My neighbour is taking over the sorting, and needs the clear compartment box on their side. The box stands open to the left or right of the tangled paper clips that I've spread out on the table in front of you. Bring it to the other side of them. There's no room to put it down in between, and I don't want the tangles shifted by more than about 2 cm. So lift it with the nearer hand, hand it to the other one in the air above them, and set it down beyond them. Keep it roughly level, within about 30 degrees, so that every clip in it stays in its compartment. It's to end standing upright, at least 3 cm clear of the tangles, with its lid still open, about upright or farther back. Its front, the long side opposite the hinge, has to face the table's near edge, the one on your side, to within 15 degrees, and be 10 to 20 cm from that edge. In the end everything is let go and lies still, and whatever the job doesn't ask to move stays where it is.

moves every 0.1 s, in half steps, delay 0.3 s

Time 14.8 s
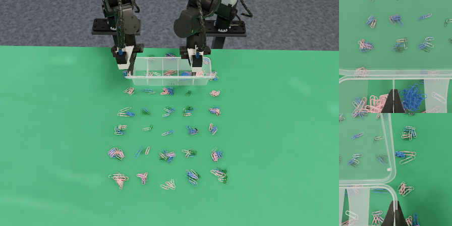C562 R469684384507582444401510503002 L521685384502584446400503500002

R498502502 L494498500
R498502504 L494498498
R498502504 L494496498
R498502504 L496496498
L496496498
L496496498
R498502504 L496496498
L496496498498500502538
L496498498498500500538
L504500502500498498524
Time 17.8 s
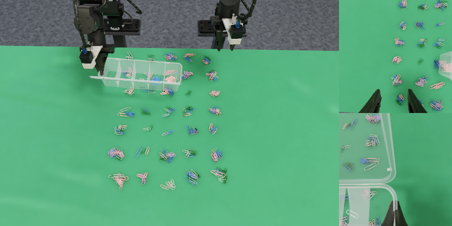C562 R440682382501582442401509510002 L548658391504588453400502495038

R440518512508482496499 L510510506512512504500
R440516508508480496499 L500512502510510504500
R440512506506480494499 L492508500506508504500
R440512506506482494499 L492506498506506504500
R444514508508482492499 L494506496504504504500
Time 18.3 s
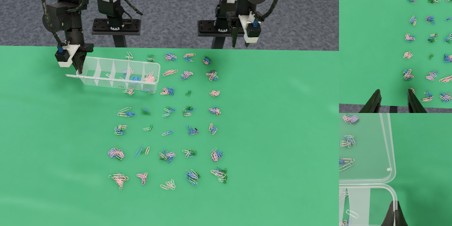C562 R421683384499582442401507511002 L556657393503591459400502498038

R446516508508482490499 L494506496504502504500
R446518510508482490499 L496506496
R446520510506484488499 L498502498
R448522512506484488499
R450524510506484486499
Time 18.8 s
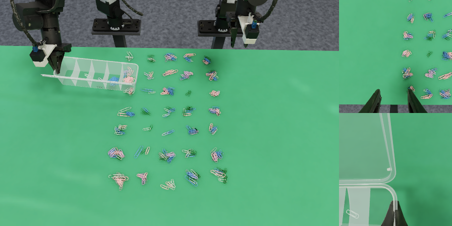C562 R402683383498581442401504510002 L555657393500592461400501501038

R450526510506484486499
R452528510506484484499
R452532510506484484499
R456536510506486482499
R484534510506486482499
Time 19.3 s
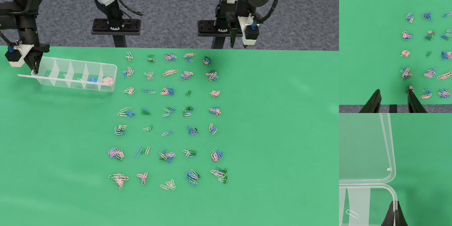C562 R383684383497581442400502509002 L555657393500592461400500501038

R496540510506486480499
R504542508506488478499
R500544506506488478499
R504542510506490480499
R514542510504490480499
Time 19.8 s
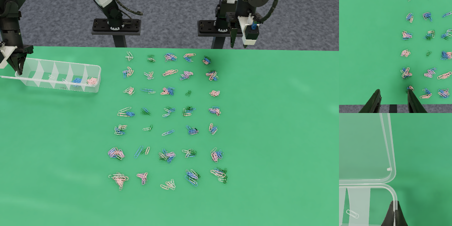C562 R370687383497582442400501506002 L555657393500592461400500501038

R524542508504490478499
R524542506504492478499
R524542504502492480499
R522538504502492482499
R524538504502492482499
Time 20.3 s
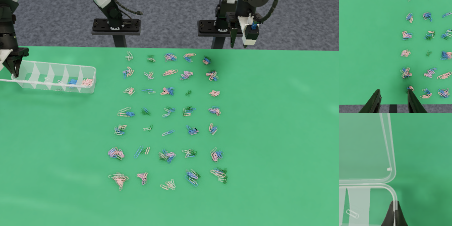C562 R366691384498582443400502506002 L555657393500592461400500501038

R526542504502492482499
R526540504502494482499
R526536506504494484499
R526534508504494484499
R526536510506494484499
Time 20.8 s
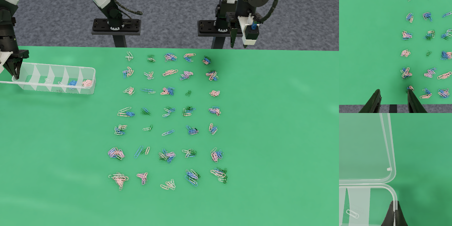C562 R365693384500582442400503505002 L555657393500592461400500501038

R528536510506494484499
R528536510506494484499
R526532510506494484499
R524524510506496488499
R518516510506496492499
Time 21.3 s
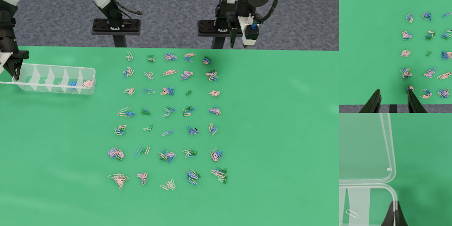C562 R366694383501581442400505505002 L555657393500592461400500501038

R512506508504498496499
R508504506
R506502504
R504502502
hold
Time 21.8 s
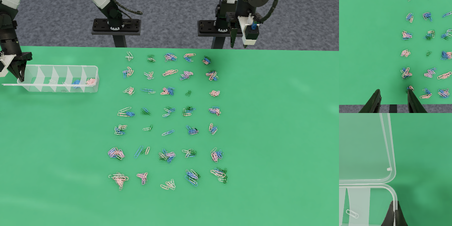C562 R368697385506582444400509502002 L555657393500592461400500501038

hold
hold
hold
R500498500500502500539
R500500500500502500539
R500498500500500500524
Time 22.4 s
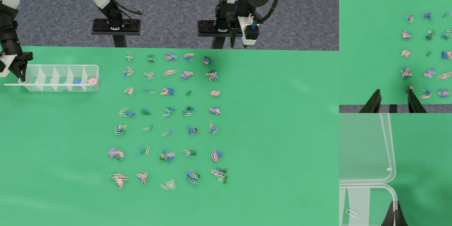C562 R369697385507583444400510502002 L555657393500592461400500501038

R498496498
R496496498
R496496498
R494478510
R494460522
R490426544
R486390560496500506500
